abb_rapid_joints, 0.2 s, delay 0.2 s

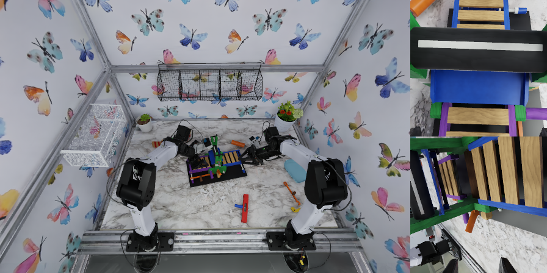R joints 8 103 73 -47 -52 19, 337 -121 133, 3 81 -59, -6 -59 -81, 34. L joints -20 105 75 -33 37 47, 364 70 115, 14 -68 -72, -97 -23 3, 94. Camera -117 68 881, 63 0 -78, -1 -100 0
T_ROB_R: MoveAbsJ [7.8,103.2,73.3,-47.4,-51.8,18.6], vmax, fine, tool0;
T_ROB_R: g_MoveTo 34.4;
T_ROB_L: MoveAbsJ [-19.9,104.8,74.7,-32.9,37.3,46.8], vmax, fine, tool0;
T_ROB_L: g_MoveTo 93.6;

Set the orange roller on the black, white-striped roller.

T_ROB_R: MoveAbsJ [9.8,108.7,90.5,-59.3,-39.5,2.1], vmax, fine, tool0;
T_ROB_R: g_MoveTo 46.2;
T_ROB_L: MoveAbsJ [-19.5,103.5,75.8,-33.6,39.8,48.4], vmax, fine, tool0;
T_ROB_L: g_MoveTo 94.8;
